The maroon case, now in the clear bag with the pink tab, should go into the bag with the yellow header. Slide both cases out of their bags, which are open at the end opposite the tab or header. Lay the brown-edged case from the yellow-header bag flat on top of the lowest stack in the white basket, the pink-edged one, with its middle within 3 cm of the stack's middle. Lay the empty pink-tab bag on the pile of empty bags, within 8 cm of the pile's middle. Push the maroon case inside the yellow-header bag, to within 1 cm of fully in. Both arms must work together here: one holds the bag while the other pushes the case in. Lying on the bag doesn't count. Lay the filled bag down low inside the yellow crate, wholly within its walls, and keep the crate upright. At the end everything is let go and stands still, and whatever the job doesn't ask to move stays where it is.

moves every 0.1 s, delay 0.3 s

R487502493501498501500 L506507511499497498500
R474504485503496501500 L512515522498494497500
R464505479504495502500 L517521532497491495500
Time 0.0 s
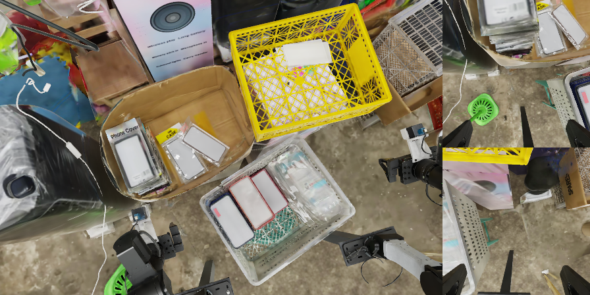C578 R626720289486589544597503525095 L456717239482587546596504529095

R473500484505498502500 L510518528498490496500
R475498487506500502500 L507516529499488496500
R472500488506500502500 L509515530500487496500
R465504484506499502500 L514519535499487496500
R475500489506501503500 L510515528499489497500
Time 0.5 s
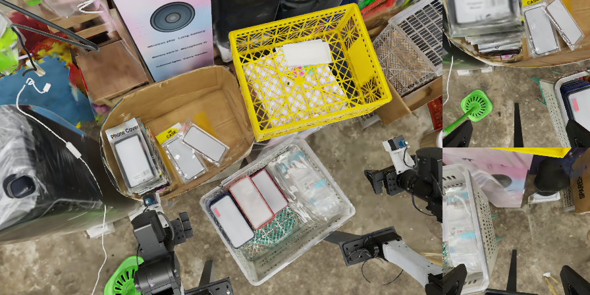C578 R615723282482588543594504533095 L462723247485590541595501532095

R477499491507502503500 L509515528500488497500
R474499490507502503500 L510515530500487496500
R466501485507500503500 L514517535500487496500
R475500490506502503500 L511513530500489497500
R476499492506503504500 L510510531501488497500
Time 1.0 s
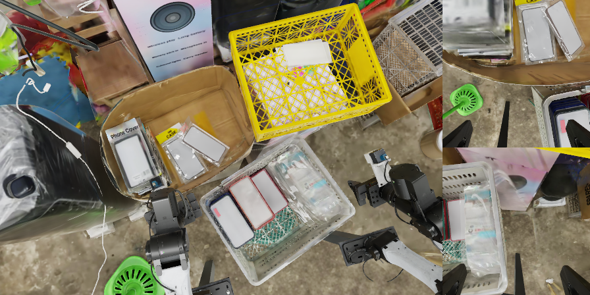C578 R603725275478586545592503539095 L467731257486592535591498542095

R473499491507502504500 L511508532502487497500
R465500486507500504500 L515512537501487496500
R474500491506501504500 L512512530500490497500
R474500493506503504500 L512513529500489497500
R471502492507502504500 L513512530500488497500
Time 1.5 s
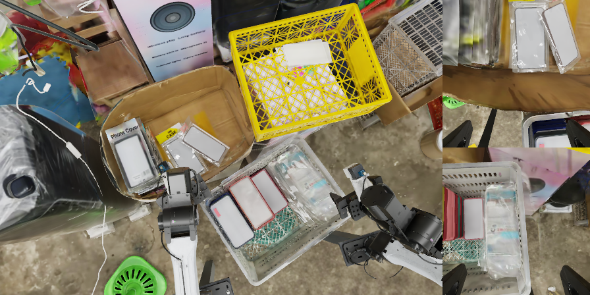C578 R591727268474584547589502545095 L472738267487594530586496552095

R463503486507500504500 L516514536500488496500
R471502491506501503500 L513512529499490497500
R471501493506502504500 L513514527498490496500
R469500491506501504500 L514514527498489496500
R463501486507499504500 L518517531497488495500
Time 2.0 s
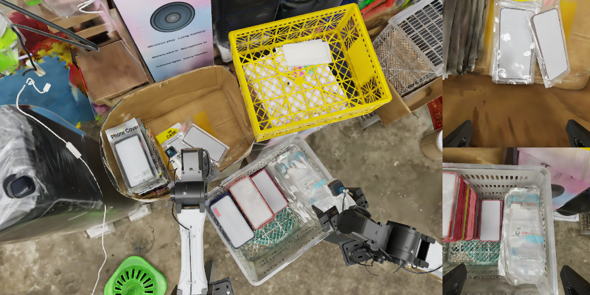C578 R577730260468581549585502552095 L479746280489596526578493562095

R470500490506500504500 L516517521496491496500
R483496499505503505500 L517520520495491495500
R493491505504504505500 L517520520495490495500
R497491506504504504500 L519520526495489494500
R498492505503503503500 L517519518495491495500
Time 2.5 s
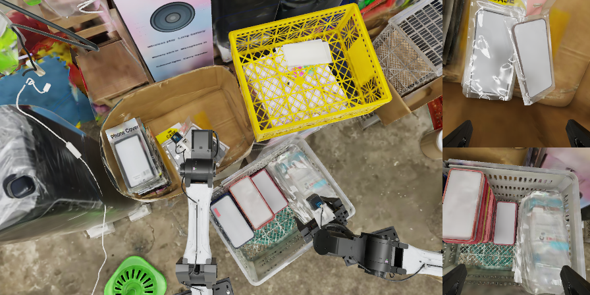C578 R565733253466579551583500556095 L484753293490597524570490570095

R498493505503502503500 L512521510494494496500
R498493504503502502500 L506520503494495497500
R498494503502502502500 L503517506496497498500
R499495502 L503517505496497499500
R499496501 L502516504496498499500
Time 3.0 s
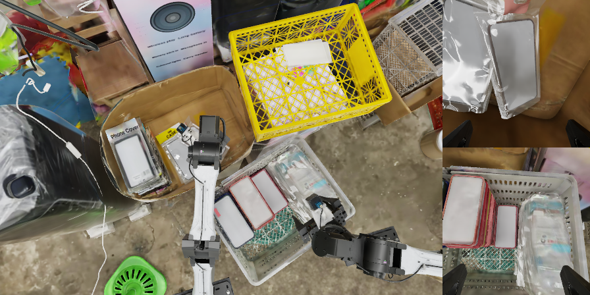C578 R564732254465577553584501554095 L489760303493597521563488577095

R499497501 L502514503496498499500
L502512501496499499500
L502512501496499499500
L501512499496498499500
L501512500496498499500
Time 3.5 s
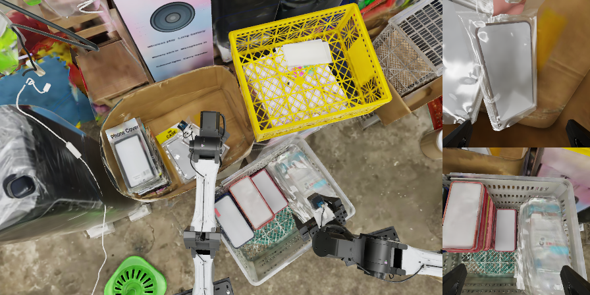C578 R564731255465576555585501553095 L489764306494598520561488578095

L501511498496499499500
L501508497496499500500
L500507494496499500500
L500506494496499500500
L500506494496499500500
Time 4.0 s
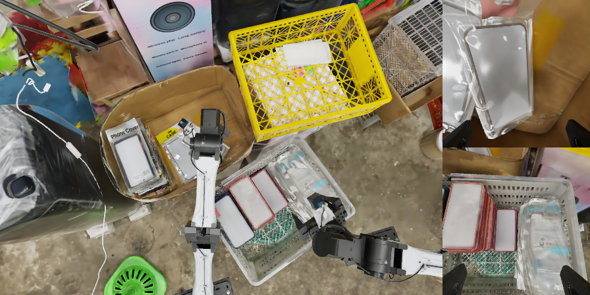C578 R564731255465576555585501553095 L490767309494598520560487579095

L500506494497499500500
L500505496
L500504497
L500496501
L500496501
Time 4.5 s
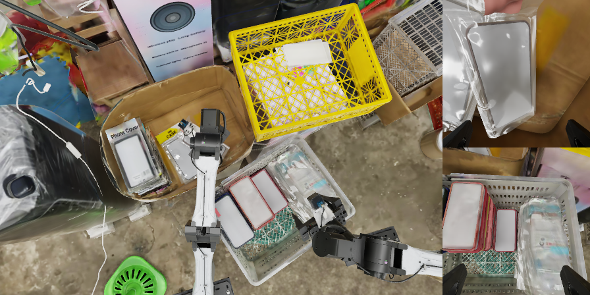C578 R564731255465576555585501553095 L489767308494598519560489579095

L501496501
L500496501
L500496501
L500496501
L500496501
L500496501
L500496501
L500497501
L502504500499500500500
L503511499
L504515499497500500500
L505518498497500500500
L505514501
L505517499497500499500
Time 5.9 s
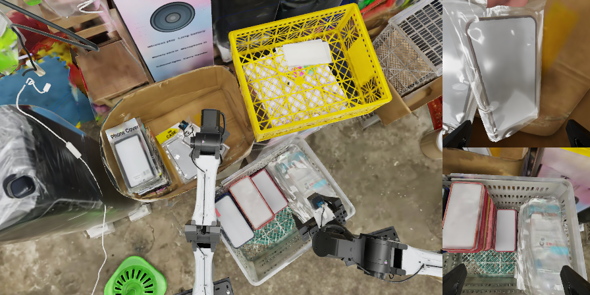C578 R564731255465576555585501553095 L489771307494599515559491580095

L504514499
L504511500
L505514499498500499500
L505512498
L505506499
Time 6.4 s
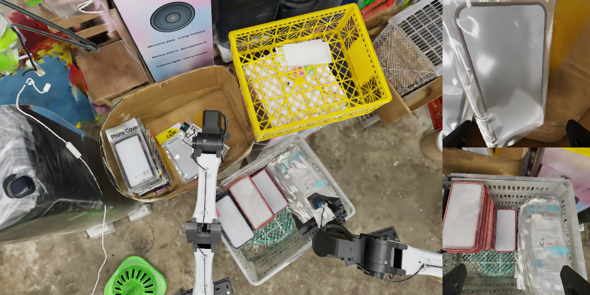C578 R564731255465576555585501553095 L490775307494599513559493580095

L504505499
L504505498
L504505498
L504505498
L503505498
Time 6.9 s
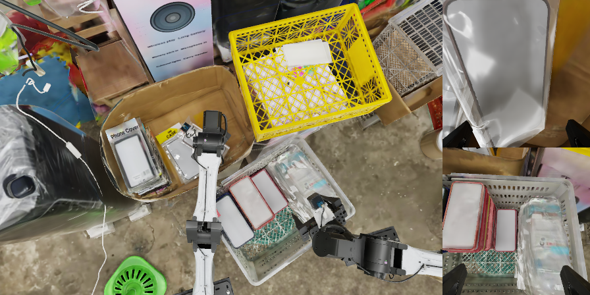C578 R564731255465576555585501553095 L490777307494599513559493580095

L502504498
L501504498
L500504498
L500504498
L500504498
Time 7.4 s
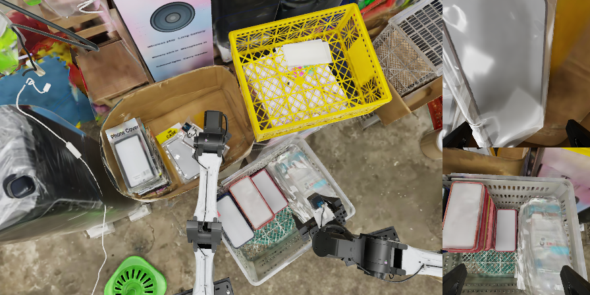C578 R564731255465576555585501553095 L491777307495599513559493580095

L500504498
L500504498
L500503499
hold
hold
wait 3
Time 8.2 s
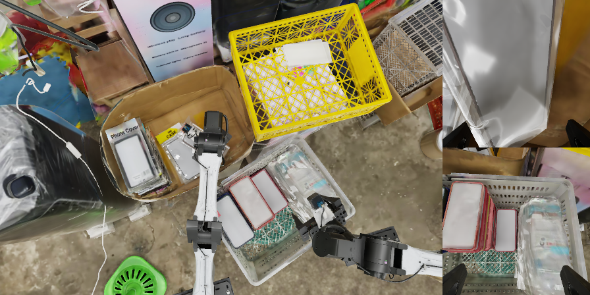C578 R564731255465576555585501553095 L491778306495599511559494580095

hold
L503499501500499497500
L506498501501498494500
L506498500500498494500
L504500499500498496500
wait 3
L498498500
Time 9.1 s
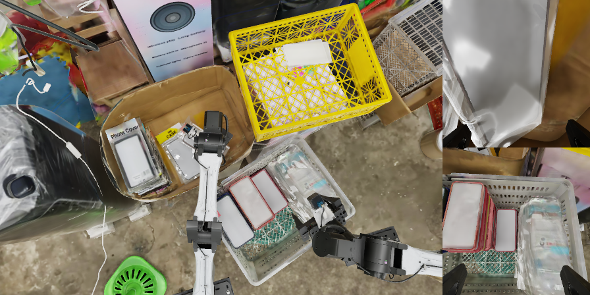C578 R564731255465576555585501553095 L493778306499599512558491581095

L498498500
L498497500
L498497500
L499497500
L499496501
L499496500
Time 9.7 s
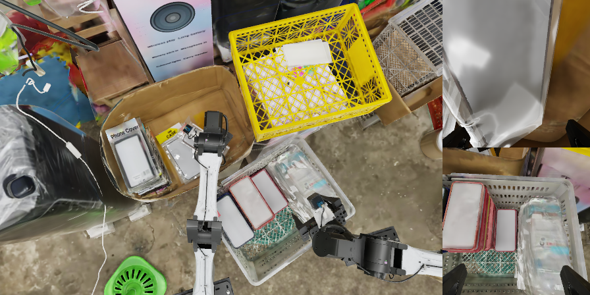C578 R564731255465576555585501553095 L494779306500599511557491581095

L499496500
L500496500
L500495501
L500495501
L500497501
L500498501
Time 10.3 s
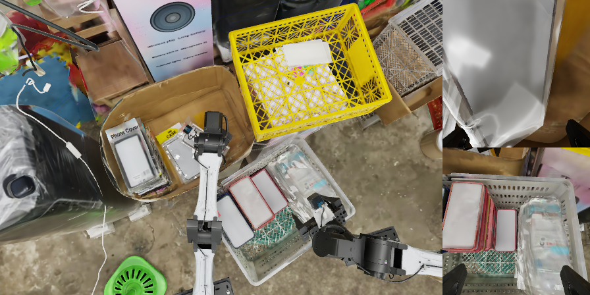C578 R564731255465576555585501553095 L494779306500599511557491582095

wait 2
L496503501498501503500
L492508501496503506500
L492511500495503506500
L492531494491502506500
L494543488488502505500
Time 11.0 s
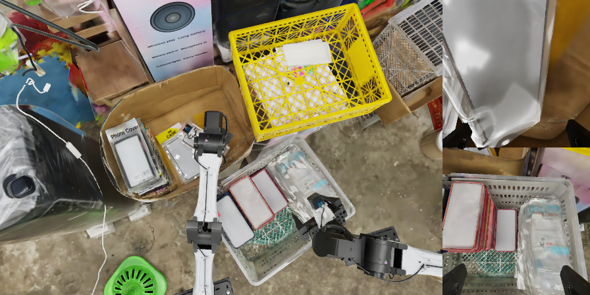C578 R564731255465576555585501553095 L494775307500599514557488581095

L495542490489502504500
L495534494492502503500
L496530498495502503500
L497532498494502503500
L497533498494502503500
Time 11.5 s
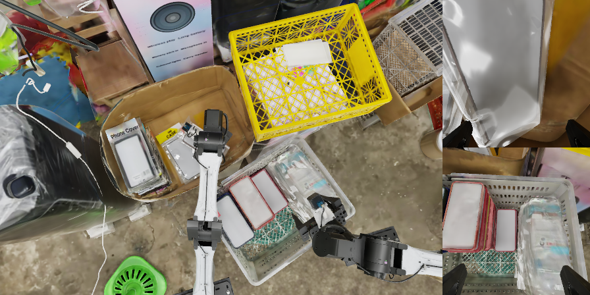C578 R564731255465576555585501553095 L492776307497599512558492581095

L496530500496502503500
L496530500496502503500
L497529498495502502500
L497523499496502502500
L497521498496502502500
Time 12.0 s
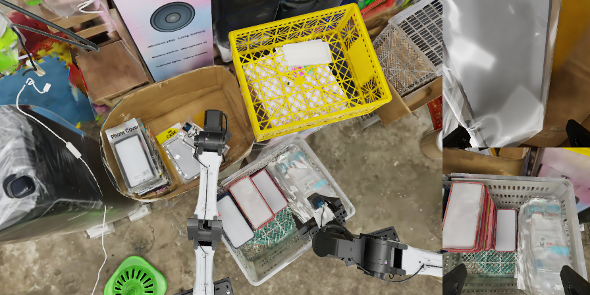C578 R564731255465576555585501553095 L492779307496599511558493581095

L497522498496502502500
L497522497496502502500
L498520497495501502500
L498517497496501502500
L499510498
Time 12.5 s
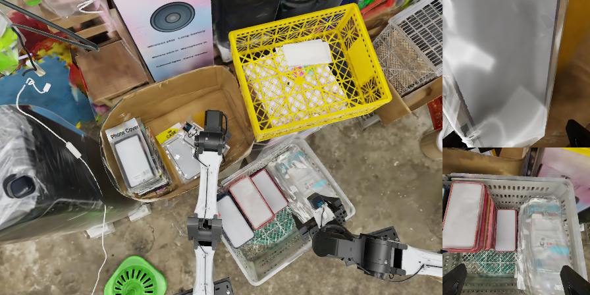C578 R564731255465576555585501553095 L492781308496599512559493581095

L499501498
L499497499
L499497499
L500496499
L500496500
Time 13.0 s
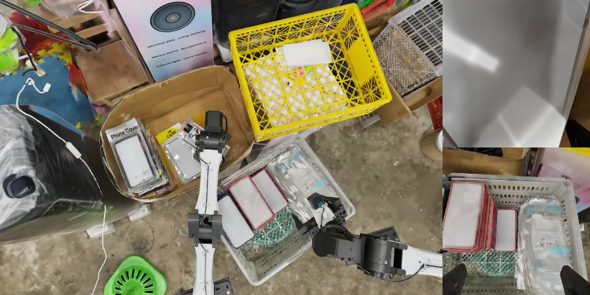C578 R564731255465576555585501553095 L491787307494600508560497580095

L500496500
L500496500
L500496500
L500496500
L500496500
L500496501501500500491
L500495501501499500491
L501495501501500499482
L501495502501500499482
L501495502501499499482
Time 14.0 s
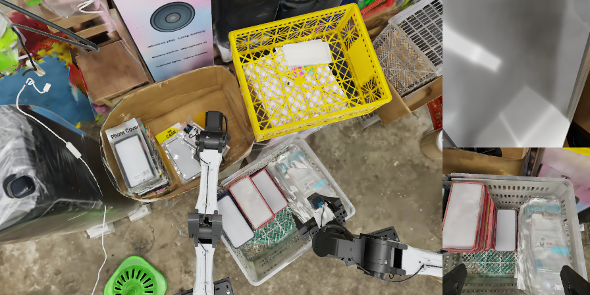C578 R564731255465576555585501553095 L491787307494600507560498580089

L501495502501500499491
L501497501501500499491
L503495500500508498491
L505492499500516496490
L507492499500523495490
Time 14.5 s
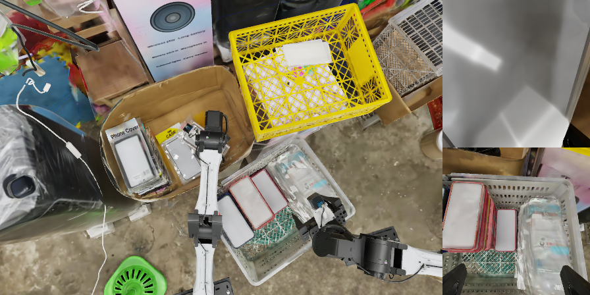C578 R564731255465576555585501553095 L491786307494599508560497580081

L507496499500527494490
L506499498499529494490
L505502499499530493490
L504507499500526494490
L504521496498523495490
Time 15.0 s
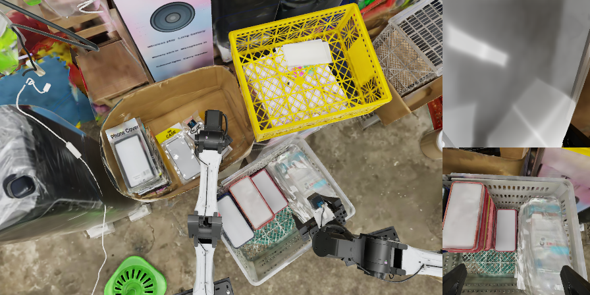C578 R564731255465576555585501553095 L494783308500600509574494566081

L504530493496519496490
L504518499501518496490
L503507506505512496490
L502500507505508497490
L501496508505504497514
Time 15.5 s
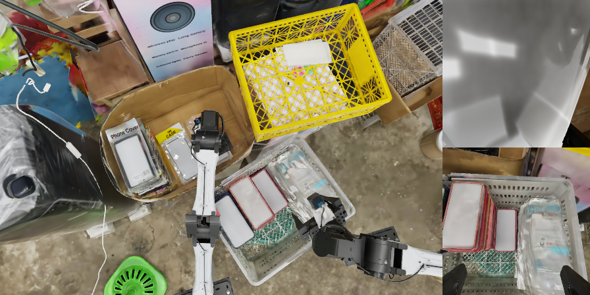C578 R564731255465576555585501553095 L495785305507600506590491544081

L500496507504503498514
L500497506504502498511
L499497506503501498500
L499497504503500498500
L499500502
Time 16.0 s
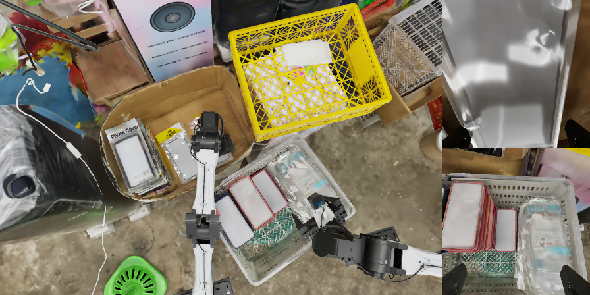C578 R564731255465576555585501553095 L496787306510599506593489536093

L497502508503498504500
L494504515505496510500
L491505520508494514500
L488507524511492517500
L489511525512492518500
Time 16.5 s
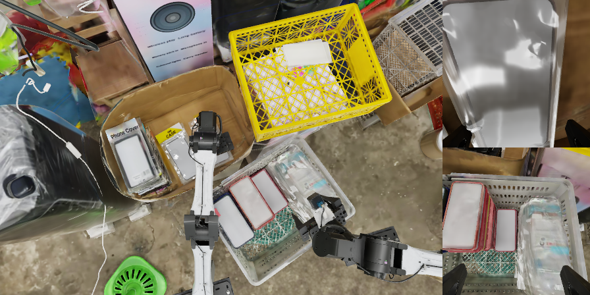C578 R564731255465576555585501553095 L495785308511599511593486535093

L490509525512492517500
L492502523511493513500
L491498522510494511500
L490500518507495509500
L492502516506495508500
